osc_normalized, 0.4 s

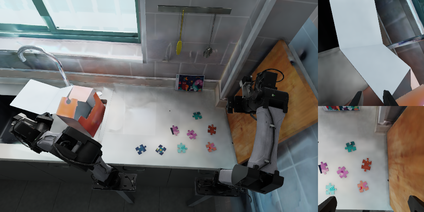R 275 -293 304, 46 2 -89, 0 -100 -2, 92. L 250 600 172, 86 30 -40, 50 -45 74, 27. Camera -171 42 967, 54 1 -84, 5 -100 2

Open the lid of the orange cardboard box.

[0.000, 0.000, 0.000, 0.000, 0.000, 0.000, -1.00, -0.071, 0.482, -0.366, -0.476, -0.397, -0.110, 0.43]
